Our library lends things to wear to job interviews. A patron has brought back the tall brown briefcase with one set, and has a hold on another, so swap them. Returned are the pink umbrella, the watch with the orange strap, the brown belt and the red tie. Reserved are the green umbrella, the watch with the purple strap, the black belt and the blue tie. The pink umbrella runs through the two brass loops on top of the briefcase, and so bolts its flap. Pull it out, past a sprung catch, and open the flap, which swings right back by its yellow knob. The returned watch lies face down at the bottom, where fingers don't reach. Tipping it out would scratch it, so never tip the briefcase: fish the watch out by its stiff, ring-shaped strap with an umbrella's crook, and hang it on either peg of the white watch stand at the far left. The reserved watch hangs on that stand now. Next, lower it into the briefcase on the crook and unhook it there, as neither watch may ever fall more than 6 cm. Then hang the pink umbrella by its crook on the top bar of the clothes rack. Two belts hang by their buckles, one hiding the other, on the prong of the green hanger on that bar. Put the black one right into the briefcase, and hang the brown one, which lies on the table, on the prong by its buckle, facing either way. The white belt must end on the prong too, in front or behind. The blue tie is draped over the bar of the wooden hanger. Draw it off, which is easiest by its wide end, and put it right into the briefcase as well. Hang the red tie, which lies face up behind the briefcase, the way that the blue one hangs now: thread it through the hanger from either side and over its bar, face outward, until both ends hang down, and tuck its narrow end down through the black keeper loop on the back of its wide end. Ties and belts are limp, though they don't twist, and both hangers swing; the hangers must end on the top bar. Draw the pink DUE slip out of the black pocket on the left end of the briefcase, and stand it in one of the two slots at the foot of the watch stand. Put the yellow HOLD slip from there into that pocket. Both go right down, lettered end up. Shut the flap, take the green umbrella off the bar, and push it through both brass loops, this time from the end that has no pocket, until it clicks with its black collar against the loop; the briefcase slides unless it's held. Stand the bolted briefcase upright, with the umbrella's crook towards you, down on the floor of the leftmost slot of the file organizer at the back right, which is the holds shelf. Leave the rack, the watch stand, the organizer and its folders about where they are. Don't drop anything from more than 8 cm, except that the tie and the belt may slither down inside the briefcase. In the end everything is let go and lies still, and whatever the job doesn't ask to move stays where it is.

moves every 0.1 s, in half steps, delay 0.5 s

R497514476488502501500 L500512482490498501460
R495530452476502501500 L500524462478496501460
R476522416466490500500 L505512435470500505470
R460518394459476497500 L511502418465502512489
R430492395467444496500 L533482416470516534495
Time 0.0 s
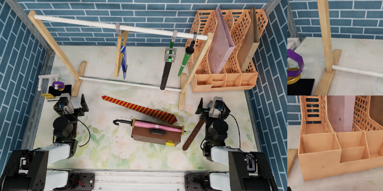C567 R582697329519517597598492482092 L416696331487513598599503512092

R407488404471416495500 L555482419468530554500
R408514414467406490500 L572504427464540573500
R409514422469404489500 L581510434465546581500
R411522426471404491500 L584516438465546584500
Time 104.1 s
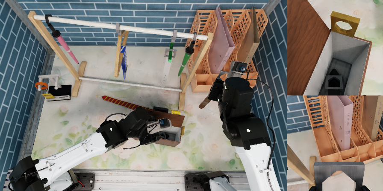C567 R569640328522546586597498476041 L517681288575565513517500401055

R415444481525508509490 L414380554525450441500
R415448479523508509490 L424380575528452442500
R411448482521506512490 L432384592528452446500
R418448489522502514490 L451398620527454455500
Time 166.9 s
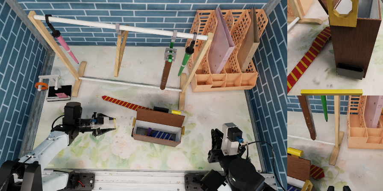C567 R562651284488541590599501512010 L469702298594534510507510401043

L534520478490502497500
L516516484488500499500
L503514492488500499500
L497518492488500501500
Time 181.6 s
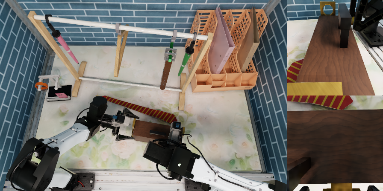C567 R529692278507590542598501482057 L493696292596521482481500402091

R528398587526488483489 L501506512502492504460
R527390612532486484500 L499506512502492504460
R524388622535486486500 L499506510502494502460
R522388620535484486500 L499506508502494502460
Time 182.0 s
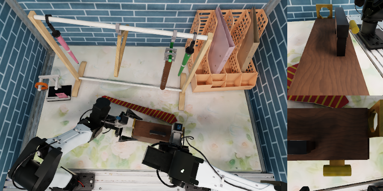C567 R529682274508590543599499483053 L496695291596520480480499402091

R520386623537486488500 L499506508502494502460
R518382627539486490500 L501506506502496502460
R515378633545490491500 L483498510504486502490
R512372638549492492500 L466492516508476499490
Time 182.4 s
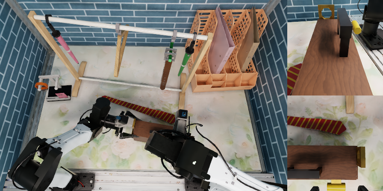C567 R532665287509584554599499485038 L496695292596521481481500402068

R506372644561498491500 L453494511506470499490
R505372648572504492500 L443496511504468500490
R501390635572508492500 L446500506504474500490
R500406621570512494500 L452502499504480500490
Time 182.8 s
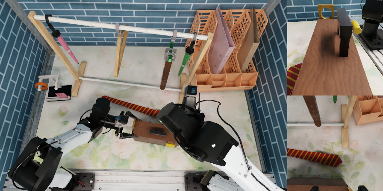C567 R537646307510572569599498487038 L496695292596520482481500402068

R495434583552508496500 L471506495500490500490
R494450553538502502500 L487512491498500500490
R495456531527500505500 L495510491
R498464518519500506500 L497510490
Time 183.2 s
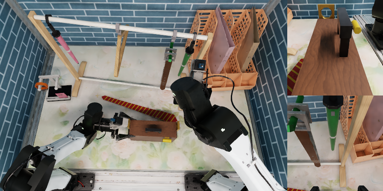C567 R540632324513553584599497486038 L490695292598521496496501400068

R499466512515500506500 L497510490
R501472508513502507500 L495510491
R501478506509502505500 L495510491
R500484502507500505500 L495510491
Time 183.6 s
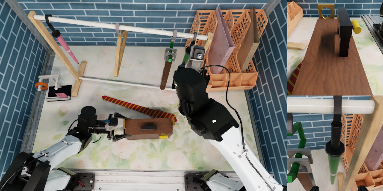C567 R540626335517534592598496483038 L486695293598521503503501400068

R500490500 L497510490
R500494500 L497510490
L497510490
L495510491
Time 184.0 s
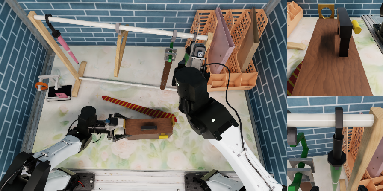C567 R540624336517529594599498483038 L486695293598521503503501400068

L495510493
L497510494
L498510496494498503490
L496510498494498505490
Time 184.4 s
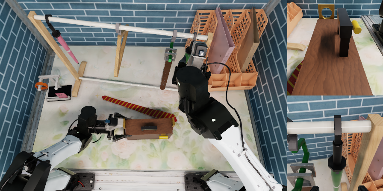C567 R540622337517527595598500482038 L486695293598521502502501400068

L498512498494498505490
L498510498494498505490
L498510500494496503490
L498510500494496503490
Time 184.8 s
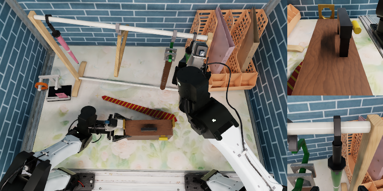C567 R540622337517527595598500482038 L486695292598520500500503400068

L496510500494496505490
L496512500493496505490
R494508517498496500500 L501508508492498501490
R486514534498490500500 L504500518492502499490
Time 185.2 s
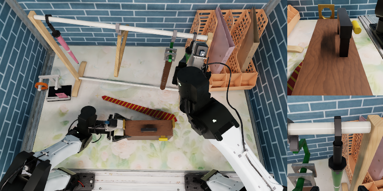C567 R540622337516527595599501483038 L486695292598520500499504400068

R488508554500490502500 L504504514490500501490
R488502570504490502500 L503508510492498503490
R491508578504492502500 L501506506494494505490
R495510577504494500500 L501506506494494505490
R503514560502498498500 L501506506496494504490
R507518545500502496500 L501506506496494504490
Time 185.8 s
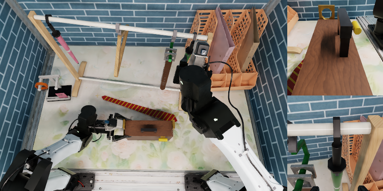C567 R540622338515528595599502484038 L486695292598519497497502400068

R503510528 L501506506494494505490
R498504518 L501506506494494505490
R492502515 L501506506494494505490
R492502515 L501506506496494504490
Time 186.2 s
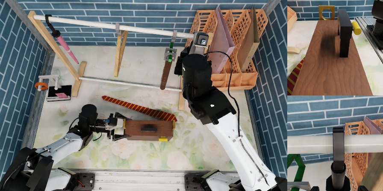C567 R542625348514529595599501485038 L487695292598518497496502400068

R492502515 L501506508496494504490
R491502513 L501506506496494504490
R493502513 L501506506494494505490
R495498507 L501506506494494505490
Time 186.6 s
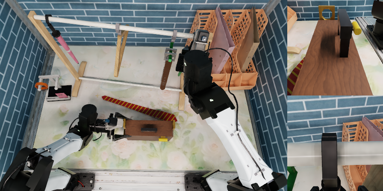C567 R544627351515529594599500484038 L487695292598518497496502400068

R496494502 L501506506494494505490
R498494500 L501506506496494504490
L501506506496494504490
L501506506494494505490
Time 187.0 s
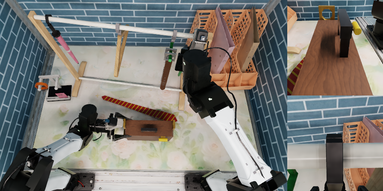C567 R543628352515529594599500484038 L487695292598518497496502400068

L501506506494494505490
L501506506494494505490
R500502500500500500462 L501506506496494504490
R500502500500500500462 L501506506496494504490
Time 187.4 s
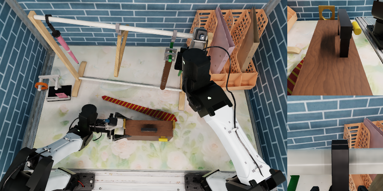C567 R543627353515528595599500484038 L487695292598518497496502400068

R500502500500500500485 L501506506496494504490
R500504500500500500488 L501506506494494505490
R500502500500500500488 L501506506494494505490
R500502500500500500488 L501506506494494505490
R501502494496502496490 L501506508496494504490
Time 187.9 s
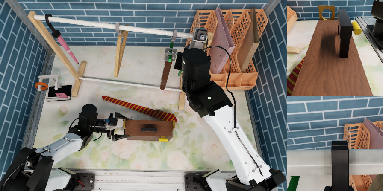C567 R543627353515528595599500484014 L487695292598518497496502400068

R503502490489502493490 L501506506496494504490
R503490488491504493490 L501506506496494504490
R505478487493504495490 L501506506494494505490
R503464488500502498490 L501506506494494505490
R501454490504500504490 L501506506494494505490
R501466492 L501506506496494504490
R501482494 L501506506496494504490
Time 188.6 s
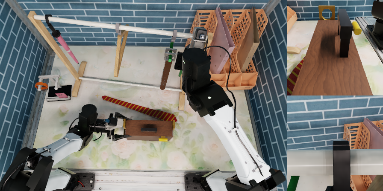C567 R543627353515529594599499484012 L487695292598518497496502400068

R500498496 L501506506496494504490
R500502496 L501506506494494505490
L501506506494494505490
R500498496 L501506506496494504490
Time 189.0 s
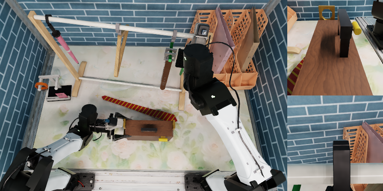C567 R543621352515528595599500484013 L487695292598518497496502400068

R500496496 L501506506496494504490
R500496498 L501506506494494505490
L501506508494494505490
L501506506494494505490
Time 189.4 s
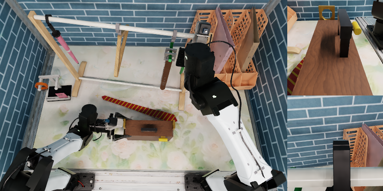C567 R543620352515528595599500484013 L487695292598518497496502400068

L501506506496494504490
L501506506496494504490
L501506506496494504490
R506498481500504500490 L501506506494494505490
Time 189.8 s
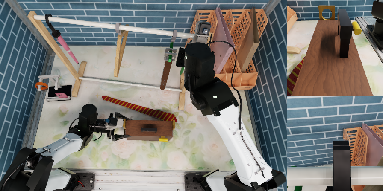C567 R543620351515529595599499485013 L487695292598518497496502400068

R512496462500506500490 L501506506494494505490
R512494442500506500490 L501506506494494505490
R516492428500508502490 L501506506496494504490
R514492412502506502490 L501506506496494504490
R509500404502506504490 L501506506496494504490
R515516404499506506490 L501506506494494505490
R524522407495506511490 L501506506494494505490
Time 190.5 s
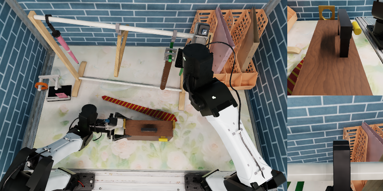C567 R542620350516529594599499484013 L487695292598518497496502400068

R549534422487502528490 L501506506494494505490
R569544434481496544490 L501506506496494504490
R588548440476494557490 L501506506496494504490
R596550441475492565490 L501506506496494504490
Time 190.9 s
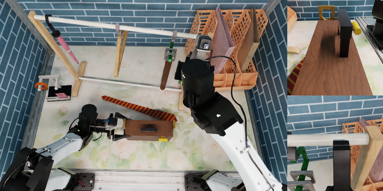C567 R541619337515529595599501484013 L487695292598518497496502400068

R588550440476490569490 L501506506494494505490
R580552441476486571490 L501506506494494505490
R572560441477488577490 L501506506494494505490
R564566442477488581490 L501506506496494504490
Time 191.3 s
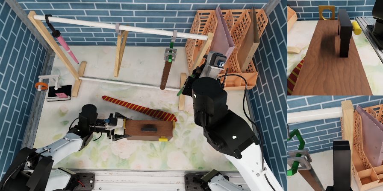C567 R549622326512535593597515482013 L487695292598518497496502400068

R552584442478490587490 L501506506496494504490
R542592441480492591490 L501506506496494504490
R528612444480492593490 L501506506494494505490
R522622449481494595490 L501506506494494505490
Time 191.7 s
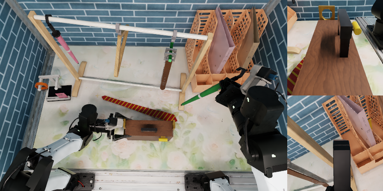C567 R572627318505544590586544473013 L487695292598518497496502400068

R517626454484496590490 L501506506494494505490
R517624452488500586490 L501506506496494504490
R507612455492502573490 L501506506496494504490
R499602460495502561490 L501506506496494504490
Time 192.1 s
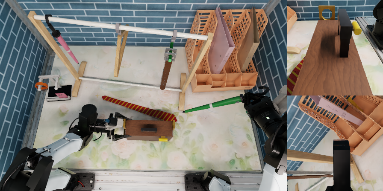C567 R594643308494555584554572457013 L487695292598518497496502400068

R496586478505498540490 L501506506494494505490
R499576490511498523490 L501506506494494505490
R486568500513496511490 L501506506494494505490
R476562505515494506490 L501506506496494504490
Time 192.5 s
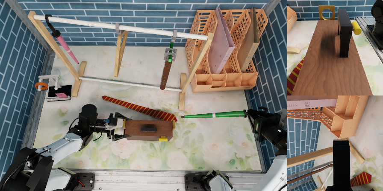C567 R603664301480559578520581444012 L487695292598518497496502400068

R472550501509494507490 L501506506496494504490
R473538497505494509490 L501506506494494505490
R476516499505496509490 L501506506494494505490
R478510499505496509490 L501506506494494505490
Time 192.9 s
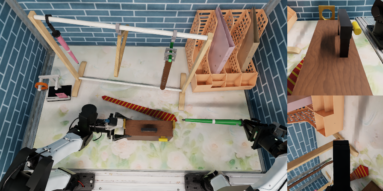C567 R606681297472558576502580440012 L487695292598518497496502400068

R477506497505496509490 L501506506496494504490
R477504497503496512490 L501506506496494504490
R475504495503496512490 L501506506496494504490
R475504495503496512490 L501506506494494505490
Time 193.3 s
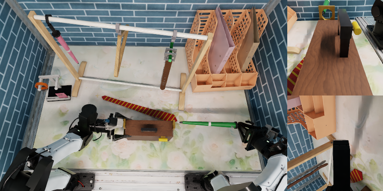C567 R605689297471558576502580440013 L487695292598518497496502400068

R477504497503496512490 L501506506494494505490
R482498498505496507490 L501506506494494505490
R488496499505498506490 L501506506496494504490
R492496499 L501506506496494504490
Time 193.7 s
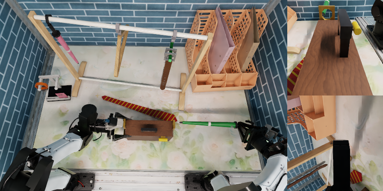C567 R605690297472558577502580440013 L487695292598518497496502400068

R496498498 L501506506496494504490
L501506506494494505490
L501506506494494505490
L501506506494494505490
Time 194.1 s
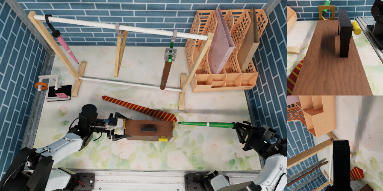C567 R603691297468556577500581441013 L487695292598518497496502400068

L501506506496494504490
L501506506496494504490
L501506506494494505490
R502506498498496502490 L501506506494494505490
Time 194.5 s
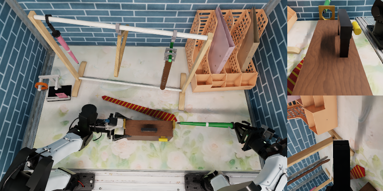C567 R602691297467554577499581442013 L487695292598518497496502400068

R502510496498494504490 L501506506494494505490
R502510498499494506490 L501506506496494504490
R504504500 L501506506496494504490
R506496501 L501506506496494504490
R506494503 L501506506494494505490
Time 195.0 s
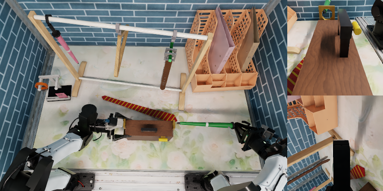C567 R602691296467554577499582442013 L487695292598518497496502400068

R498498504500502498490 L501506506494494505490
R491500505500504496490 L501506506494494505490
R479502506500506496490 L501506508496494504490
R470504505498506496490 L501506506496494504490
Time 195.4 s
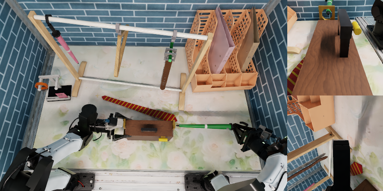C567 R600693296463554575499581441013 L487695292598518497496502400068

R470504505496508498490 L501506506496494504490
R474506505494510501490 L501506506494494505490
R464508506494514501490 L501506506494494505490
R457508509494516503490 L501506506494494505490
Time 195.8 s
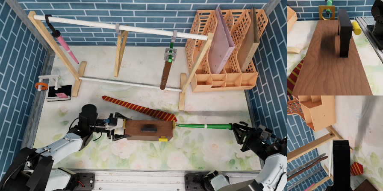C567 R599692296464554576500582442013 L487695292598518497496502400068

R449506510496518502490 L501506506496494504490
R453502513496520500490 L501506506496494504490
R455500515498522500490 L501506506496494504490
R460498519500524500490 L501506506494494505490
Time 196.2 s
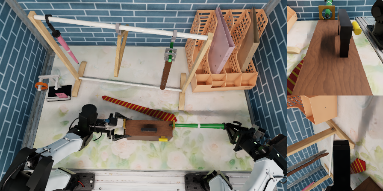C567 R592692296464553577500582443013 L487695292598518497496502400068

R462498520502526500490 L501506506494494505490
R464496522502526500490 L501506508494494505490
R468494522504526500490 L501506508494494505490
R472492523506526501490 L501506508494494505490
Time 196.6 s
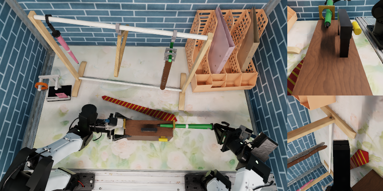C567 R579692296463554576499582442013 L487695292598518497496502400068

R470488522508524501490 L501504508494494505490
R466486522508520501490 L501504508494494505490
R470494522504518502490 L501504508494494505490
R476502521502516500490 L501504510494494505490
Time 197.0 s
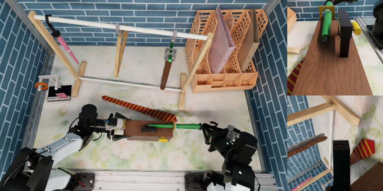C567 R565692296463553577499582443013 L487695292598518496496502400068

R484500522502516500490 L501504510494492505490
R488500521504516500490 L501504510494492505490
R488494519506516499490 L501504510494492505490
R486490520506516501490 L501504510494492505490
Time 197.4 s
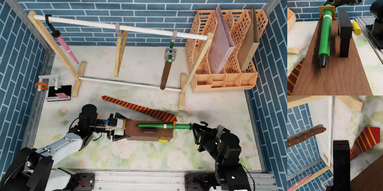C567 R556692296463553576499582443013 L487695292598518496495503400068

R483492514504510500490 L501504510494492505490
R483492508502504498490 L501504510496494502490
R491492507 L501504508496494502490
R497492506 L501504508498494502490
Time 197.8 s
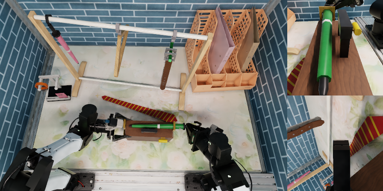C567 R550692296461553575499581442013 L487695292598518496495503400068

R499492506 L501502508498494502490
R501492506 L501502508
R499492506 L499502508
R498492504 L499502508
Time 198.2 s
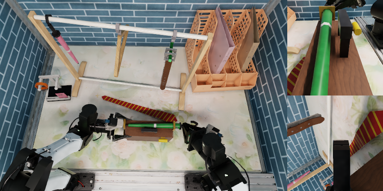C567 R546692296462553576499582442013 L487695292598519496496502400068

R498492504 L501502506
R498492502 L501502506
R498492502 L501502506
R498492502 L499502506
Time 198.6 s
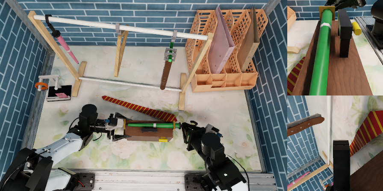C567 R546692296463553576499581442013 L487695292598519496496501400068

R498492502 L499502506
R498492502 L498504504
R498492502 L498502504
R498492502 L498502504
